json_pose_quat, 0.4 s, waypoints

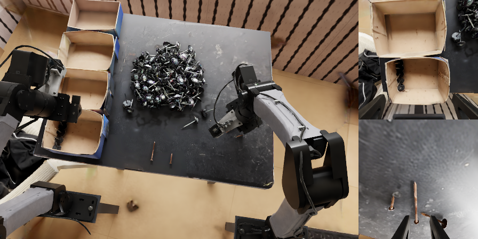R 326 -187 31, 4 1 -100, 78 63 4, 28. L 242 311 188, 28 1 -96, 1 -100 0, 92. Camera 15 -39 903, 32 4 -95, 14 -99 0
{"right": {"position": [0.326, -0.187, 0.031], "rotation": [0.017, 0.432, 0.901, 0.014], "gripper": 0.028}, "left": {"position": [0.242, 0.311, 0.188], "rotation": [0.002, -0.990, -0.003, -0.141], "gripper": 0.092}}

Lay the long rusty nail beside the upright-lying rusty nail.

{"right": {"position": [0.320, -0.187, 0.013], "rotation": [0.001, 0.432, 0.902, 0.002], "gripper": 0.027}}
